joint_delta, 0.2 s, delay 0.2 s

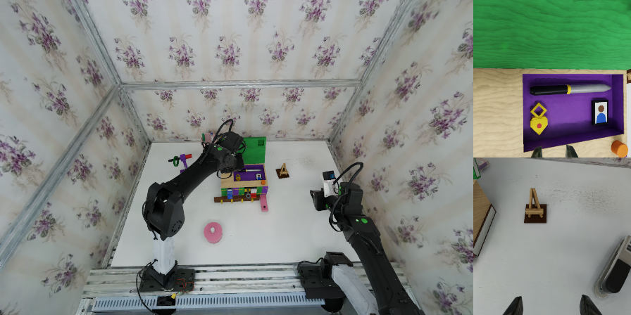R joints -5 46 34 -26 -10 -8, 277 -297 180, 80 11 -59, 13 -99 0, 49. L joints -33 113 103 -50 -2 -41, 413 35 181, 43 -26 -86, 6 -95 32, 19. Camera -118 48 884, 64 -2 -77, -2 -100 0

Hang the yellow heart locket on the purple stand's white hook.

R500500500500500500501 L455598632368411529501
